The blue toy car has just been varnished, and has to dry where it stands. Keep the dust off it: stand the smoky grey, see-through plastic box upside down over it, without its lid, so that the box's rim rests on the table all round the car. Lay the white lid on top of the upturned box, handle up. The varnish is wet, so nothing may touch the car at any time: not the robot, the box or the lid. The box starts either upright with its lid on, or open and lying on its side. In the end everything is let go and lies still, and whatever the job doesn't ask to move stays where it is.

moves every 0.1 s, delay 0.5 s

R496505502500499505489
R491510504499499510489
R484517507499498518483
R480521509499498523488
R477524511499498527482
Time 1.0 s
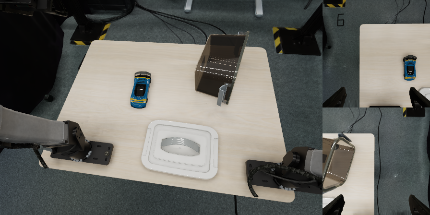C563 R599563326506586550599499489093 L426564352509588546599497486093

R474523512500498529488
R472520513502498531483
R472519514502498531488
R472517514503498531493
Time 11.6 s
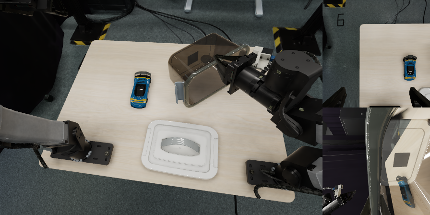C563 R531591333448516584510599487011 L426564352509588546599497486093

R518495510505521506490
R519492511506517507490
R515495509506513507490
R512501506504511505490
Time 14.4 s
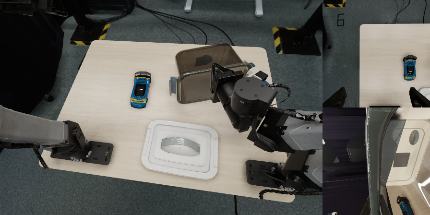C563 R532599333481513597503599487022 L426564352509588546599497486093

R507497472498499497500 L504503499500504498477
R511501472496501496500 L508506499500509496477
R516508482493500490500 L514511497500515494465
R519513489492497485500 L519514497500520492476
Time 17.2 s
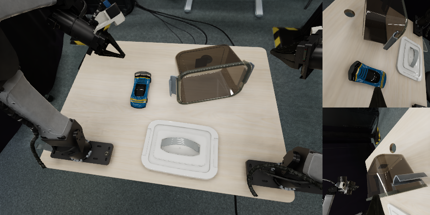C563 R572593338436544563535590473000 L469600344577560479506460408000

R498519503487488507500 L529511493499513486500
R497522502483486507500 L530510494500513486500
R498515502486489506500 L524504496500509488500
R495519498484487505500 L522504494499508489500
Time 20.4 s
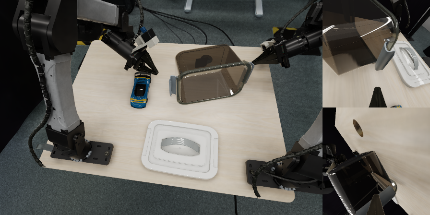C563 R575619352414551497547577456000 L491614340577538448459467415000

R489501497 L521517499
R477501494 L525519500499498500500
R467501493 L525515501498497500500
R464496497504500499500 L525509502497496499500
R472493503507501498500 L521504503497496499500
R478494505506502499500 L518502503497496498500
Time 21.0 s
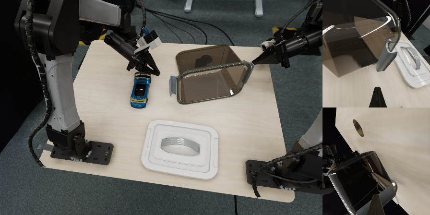C563 R574620352414551497547577456000 L495616339575539447457469415000

R488495506505503499500 L513501503497496498500
R493496505504502499500 L510500503497496498500
R495495504504502499500 L507500502497497498500
R495493503505501499500 L506500501497498498500
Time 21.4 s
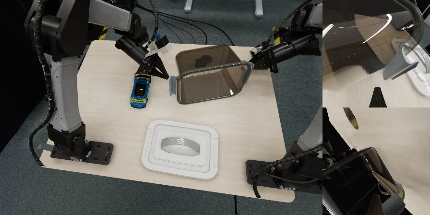C563 R564622348414550492547575454000 L501620339575541447457469415000

R490490500503500501500 L509496502498498496500
R486487498502500503500 L513493503500499493500
R483486496501500505500 L515489504501499490500
R479484494499499507500 L518486506503500488500
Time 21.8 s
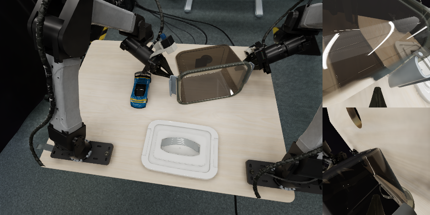C563 R560622348414550494547575454000 L505621340576541449458469414000

R475481492498498509500 L521482507504500485500
R470479489496498510500 L525479507505500482500
R470473490497498511500 L525473507505500482500
R470466490497498511500 L524466507505500482500
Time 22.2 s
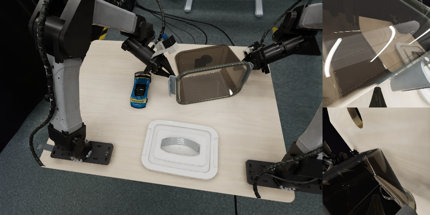C563 R559622348414551494547575454000 L506621340576540449458469415000

R470457491498498511500 L525456507506501481500
R470447491498499511500 L525447507506501480500
R470438491499498511500 L525438506507501480500
R470434490498498511500 L524432505508501480500
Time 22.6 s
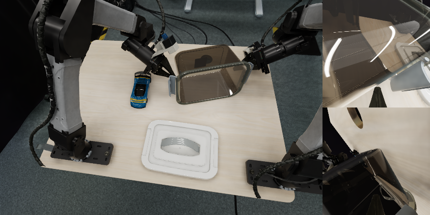C563 R559622348414551495547575454000 L506621340576540449459468415000

R469435487501496511500 L524426504512501481500
R469438485504494511500 L523425502516501482500
R469439483508492510500 L524425501521502483500
R469440483511491510500 L524427501524503484500
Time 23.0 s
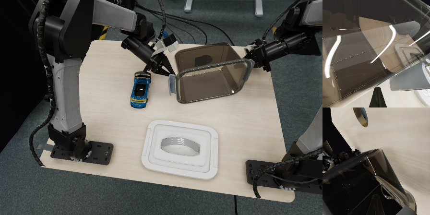C563 R559616349414551496547576455000 L506618340575540448459466415000

R468443483513490510500 L525433504526503484500
R468445482513490509500 L526438506527503483500
R468452481511490510500 L527446507526503483500
R468457482510490510500 L528452509526503482500
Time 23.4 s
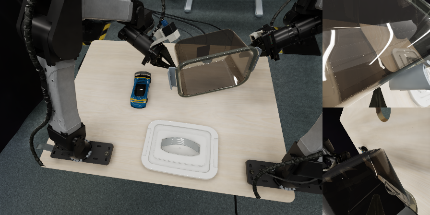C563 R559604349415552498549579462000 L507606340576543451459472413000

R468465482506492510500 L527459510522503482500
R468469482503493510500 L527463511519503481500
R468471482500494510500 L527466511516504481500
R468473483499494510500 L527466510515504481500
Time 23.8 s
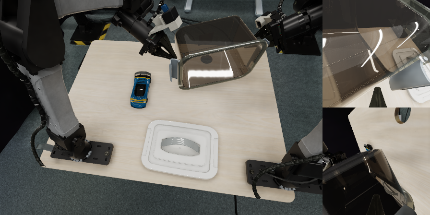C563 R559595349415553502551583478000 L507596339574551457458485410000

R468473483499494510500 L528465510515504480500
R468473483498495510500 L528465509515504480500
R468473483498495510500 L528465509515504480500
R468473483498495510500 L528465509515504480500
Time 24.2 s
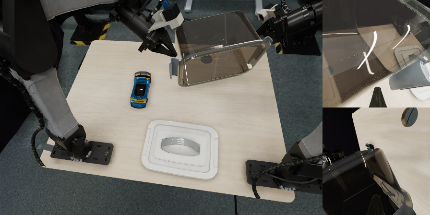C563 R559593349415553503552584484000 L507594339574555460458490410000

R468472484504493509500 L528463510519504481500
R469471485509492508500 L528461511523504481500
R470471484516490507500 L527459511529503482500
R470473482521488506500 L527457511534503482500
R465475481521486507500 L524456508534502482500
R461477482520484507500 L522457506533500483500
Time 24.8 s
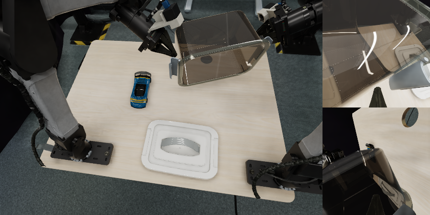C563 R559593349415553503552584485000 L507594340573555461459490409000

R456478483518483508500 L517459504532497483500
R454478483518482509500 L515460503531495483500
R453477482517482509500 L514458504531494483500
R454476482517483510500 L514457507531494483500
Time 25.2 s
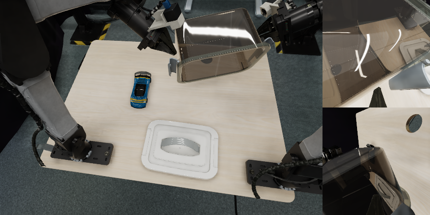C563 R559590348416554508554584502000 L506592340572563471458505409000

R455476482516483511500 L514457509530493484500
R455476481515484511500 L513458510529492484500
R455475481514484512500 L514459512528492484500
R456475481513484513500 L513459513527491484500
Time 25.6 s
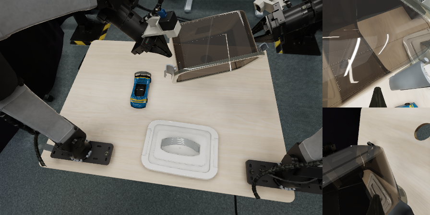C563 R554590347416555506554581523000 L502591335571569485463519409000

R456474481512484514500 L514458515527491484500
R457474480512485514500 L514458516526490484500
R457474480511485515500 L514457517526490484500
R458474480510486515500 L513457518525490484500
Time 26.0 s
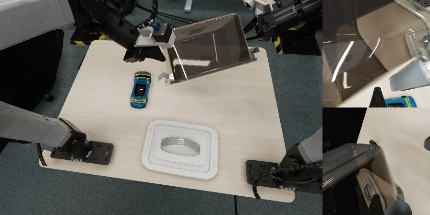C563 R549591346416555504552577538000 L498590330569572498468529410000

R458473480509486516500 L514457519524489484500
R458474480508486516500 L513458519523489483500
R459475480507486516500 L513459519522489484500
R459476480507486517500 L513460519522489484500
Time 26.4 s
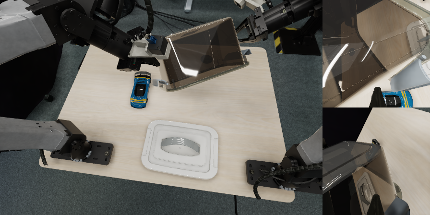C563 R543591346416555501547571552000 L494589326567574510473537411000

R459478480506486517500 L513461518520488484500
R459480480504486517500 L512463517519488485500
R458481480503486518500 L511463517518488485500
R458482480502485518500 L511464517518488485500
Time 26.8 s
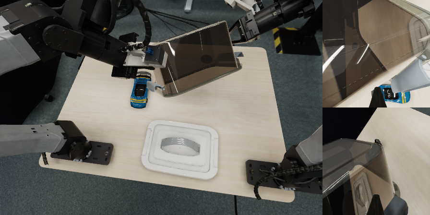C563 R538592346416554499542566562000 L491589323563575521477544413000

R458483480502485518500 L511464518517487484500
R459482480502486518500 L512465518517487484500
R460479480503486518500 L512464519516487484500
R460477480503486518500 L512464519516486483500
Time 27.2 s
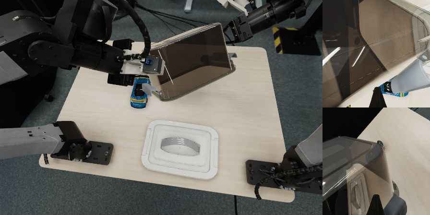C563 R534592346415553498536560571000 L487589320558575532481550416000

R460478479503485518500 L512465518515486483500
R460478480504485518500 L512465518515485483500
R460476481504485518500 L512465519515485483500
R460474481505485518500 L511466520515484483500
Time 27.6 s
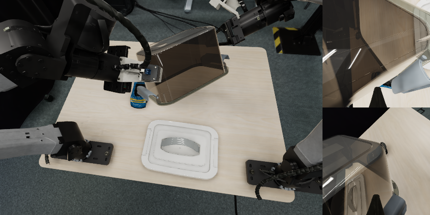C563 R529594347414551495530558576000 L485590318553576539483554418000

R459474481505485518500 L511467520515484483500
R459474480504484518500 L510468520515483483500
R459475479504484518500 L510469520515483483500
R459476479504484518500 L510470520515482483500
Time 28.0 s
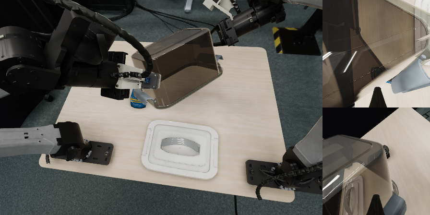C563 R525595347413549493524555580000 L483590316548576543484556419000

R459477477503484518500 L510472520515482484500
R458477477503483518500 L510474520515481485500
R458478477503483518500 L509474520515480486500
R457478477503482519500 L508475520515480486500
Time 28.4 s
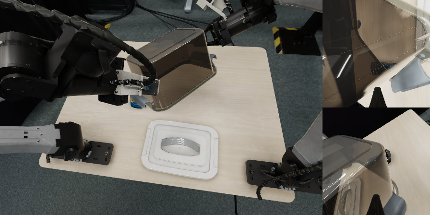C563 R521595348412546491518550585000 L480591314542576549485559421000

R456477476503482519500 L507472521517479486500
R455477476502482520500 L506469521518479485500
R453477476502481520500 L505468521519479485500
R452478476502480521500 L505467521520479486500
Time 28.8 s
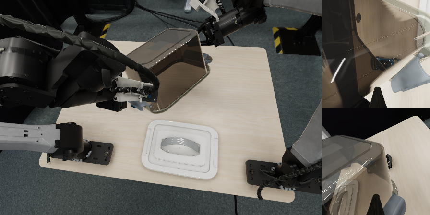C563 R515596350411543488509544589000 L477593312534576556486563423000

R451480476502480521500 L505467521521480486500
R452481475501480521500 L504469521522480487500
R451481474501480522500 L503471522523481488500
R450480475501479522500 L503471523523482489500
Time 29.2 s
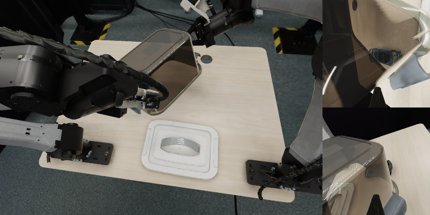C563 R508597352409539484500538593000 L474596311521576561485565425000

R449480475500479523500 L503473524524482491500
R450479475500478523500 L504474524524484492500
R458478471498480520500 L507474523523487490500
R461477469496481518500 L507473524523490489500
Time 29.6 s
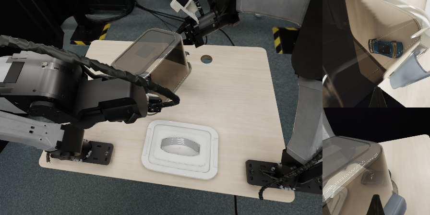C563 R501599355408534480491531595000 L471597311509574566485567427000

R464477467495481517500 L509473524522491490500
R464477467495481517500 L510474525522493490500
R467478466495482516500 L512475524521494490500
R471480464493483513500 L511475525521495489500
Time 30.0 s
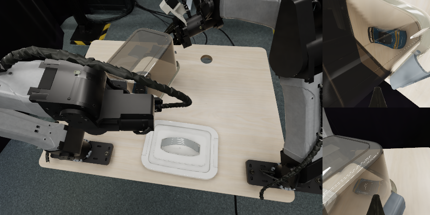C563 R492601359407526474480523595000 L467599312492571570486569429000

R472479463492482512500 L510475525520495489500
R472482462491482511500 L510476525520495489500
R474482461491483510500 L512476525520496489500
R475483460491483510500 L512476524519496489500
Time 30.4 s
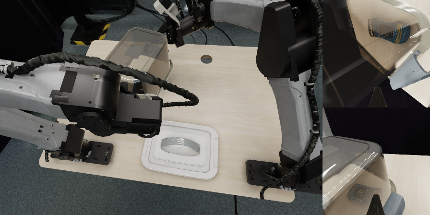C563 R486602361407521471474518595000 L465599312484568571487570430000

R473480460492483510500 L512477524519496488500
R474480460492483510500 L512477524519497488500
R476480459491483509500 L513477523519498488500
R478479458491484509500 L513477523519499488500
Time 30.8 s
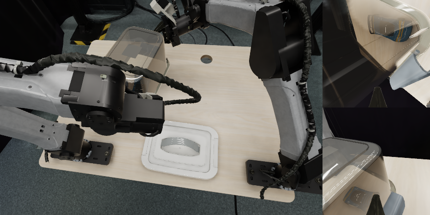C563 R483603362407519469472517594000 L465600313480568571489570430000

R479479457491484509500 L514477522519499489500
R480480457491484509500 L514477522519499489500
R480479457491484509500 L514477522519499489500
R480479457491484509500 L514477522519500488500
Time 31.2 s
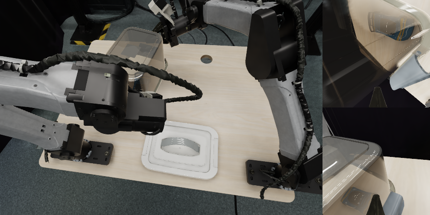C563 R482603363407519468471517594000 L464600313478567571490570430000

R480480457491484509500 L514477522519500488500
R480480457491484509500 L515477522519500488500
R480481457491484509500 L514477522519500488500
R480481458490484509500 L515477522519500488500
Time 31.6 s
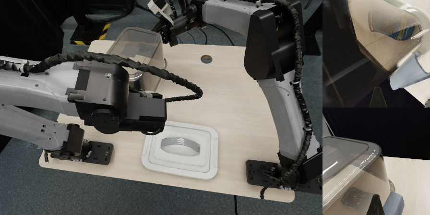C563 R482603363407519468471517594000 L464600313477567571491571430000

R480481458490485509500 L515477522519500488500
R480481458490485509500 L515477522519500488500
R479481457491485509500 L515477522519500488500
R480478458491485509500 L515477522519500488500
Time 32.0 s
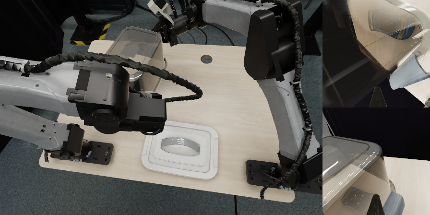C563 R482602363407519468471516594000 L464600313477567570490571430000

R480477458492485510500 L515477522519500488500
R480477458492484510500 L515477522519500488500
R480476458493484510500 L515477522519500488500
R480474458493484510500 L515477522519500488500
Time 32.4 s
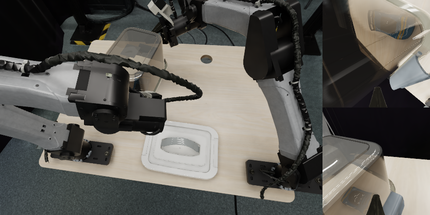C563 R482604363407519468471518594000 L464600313477567570491571430000

R480476458493485510500 L515477522519500488500
R480478458492485509500 L516477522519500488500
R480479458492485509500 L516477522519500488500
R480476458492485510500 L516477522519500488500
